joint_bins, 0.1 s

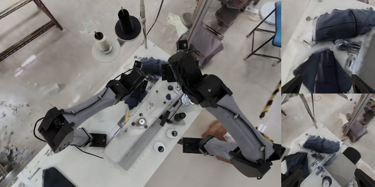R joints 41 84 93 -58 23 24, 327 -110 306, 70 10 -71, 14 -99 1, 90. L joints -45 93 64 -30 -14 -25, 319 62 114, 53 -17 -83, -28 -96 1, 88. Camera 48 5 890, 25 4 -97, 5 -100 -2

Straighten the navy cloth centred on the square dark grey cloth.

128 128 128 128 128 128 249 128 131 123 134 128 128 245
